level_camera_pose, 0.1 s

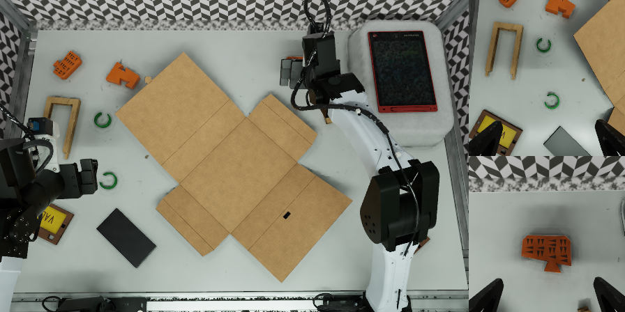R 186 784 430, 0 78 63, 100 0 0, 92. L -321 663 149, -3 84 54, 100 0 5, 92. Camera 851, 1 97 25, 100 -1 0
R546696358500578563600500500092 L420666287497584554600500505092

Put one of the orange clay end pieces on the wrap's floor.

R546698360501577564600500498092
